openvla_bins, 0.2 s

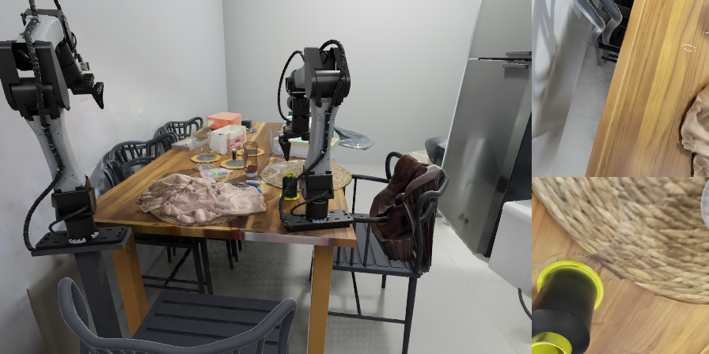R 115 -72 1035, 1 93 36, 94 -13 32, 91. L -548 -215 912, -5 65 76, 99 -7 13, 93. Camera 451, 0 -93 -37

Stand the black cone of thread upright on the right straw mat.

122 127 121 128 129 128 248 128 128 128 128 128 128 255
